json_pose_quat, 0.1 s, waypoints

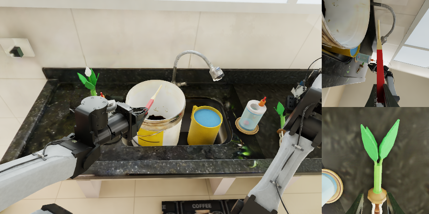R 426 -591 95, 27 -8 -96, -34 -94 -2, 36. L 298 23 257, 69 -69 -22, 26 -5 96, 10. Camera -120 6 702, 70 -6 -71, -4 -100 4
{"right": {"position": [0.426, -0.591, 0.095], "rotation": [0.015, 0.974, -0.174, 0.142], "gripper": 0.036}, "left": {"position": [0.298, 0.023, 0.257], "rotation": [0.593, 0.696, 0.355, 0.195], "gripper": 0.010}}

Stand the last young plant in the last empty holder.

{"right": {"position": [0.427, -0.594, 0.090], "rotation": [0.017, 0.973, -0.178, 0.144]}, "left": {"rotation": [0.589, 0.700, 0.354, 0.196], "gripper": 0.000}}
